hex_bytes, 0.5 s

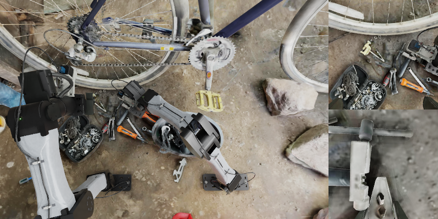R -128 888 295, -31 94 16, 45 0 89, 27. L -285 604 228, 1 87 49, 100 0 -2, 92. Camera 910, 1 95 31, 100 -1 0

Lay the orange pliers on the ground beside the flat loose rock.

8F884863B77A89E664FFF800800800800800800000
